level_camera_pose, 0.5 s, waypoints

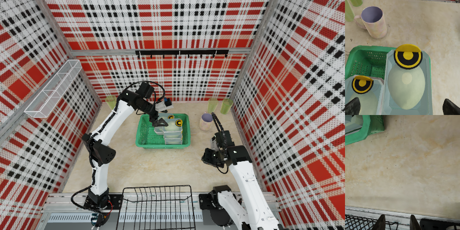R 163 697 285, -33 90 28, 91 39 -17, 28. L -43 591 480, 71 71 4, 6 -1 -100, 94. Camera 866, -1 76 65, 100 1 0
R541674321467590528591539483028 L489648370571571504506499400094

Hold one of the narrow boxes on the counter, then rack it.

R541674321467590529591538482028 L490651369570571501504498400094
